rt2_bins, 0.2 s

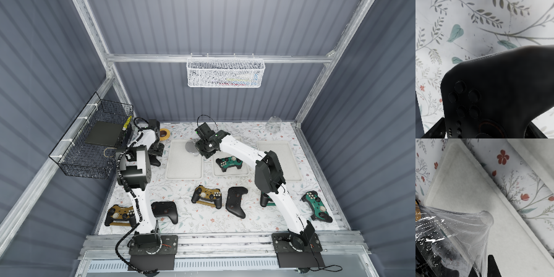R 432 110 97, 37 35 -86, -63 -59 -51, 5. L 446 393 66, 20 34 -92, -1 -94 -34, 73. Camera -118 78 867, 64 -1 -77, -2 -100 0

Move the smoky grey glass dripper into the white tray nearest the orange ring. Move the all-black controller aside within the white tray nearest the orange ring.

0 128 128 128 127 129 128 255 128 128 128 128 128 128 170
